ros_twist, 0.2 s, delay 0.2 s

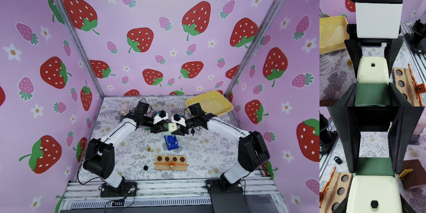R 292 -19 185, -1 86 -50, 100 0 -2, 55. L 293 26 216, -1 -89 -45, -100 0 2, 46. Camera -128 76 911, 64 -2 -77, -3 -100 0

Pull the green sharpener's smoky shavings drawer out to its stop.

right_twist: {linear: {x: 0.002, y: -0.003, z: 0.001}, angular: {x: 0.01, y: -0.01, z: 0.01}}
right_gripper: {position: 0.045}
left_twist: {linear: {x: 0.000, y: 0.000, z: 0.000}, angular: {x: 0.02, y: 0.00, z: -0.01}}
left_gripper: {position: 0.040}
